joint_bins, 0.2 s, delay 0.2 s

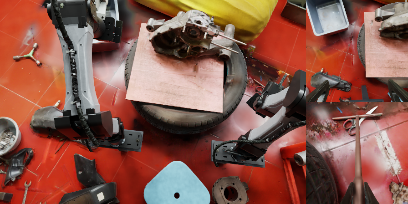R joints -22 105 21 24 9 16, 258 -382 147, 39 -32 -86, -65 -76 -1, 18. L joints 12 77 99 -83 7 11, 279 290 534, 50 -1 -87, -1 -100 0, 93. Camera -142 80 1066, 36 4 -93, 12 -99 0

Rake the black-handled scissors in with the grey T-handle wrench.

128 128 127 129 128 128 13 128 128 128 128 128 128 255
